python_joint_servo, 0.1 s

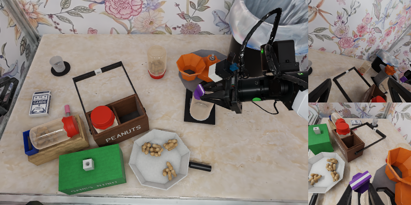R joints 7 88 68 -38 -56 -58, 326 -122 212, 19 86 -46, 98 -17 8, 27. L joints 43 80 32 61 74 -46, 323 392 261, 86 -51 7, -46 -70 55, 92. Camera 3 -1 710, 51 3 -86, 3 -100 -2
right.servo_j([0.123, 1.531, 1.181, -0.663, -0.983, -1.016])
right.gripper.move(0.027)
left.servo_j([0.754, 1.402, 0.551, 1.063, 1.291, -0.797])
left.gripper.move(0.092)

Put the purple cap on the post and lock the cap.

right.servo_j([0.100, 1.720, 1.564, -1.032, -1.027, -1.092])
right.gripper.move(0.022)
left.gripper.move(0.091)
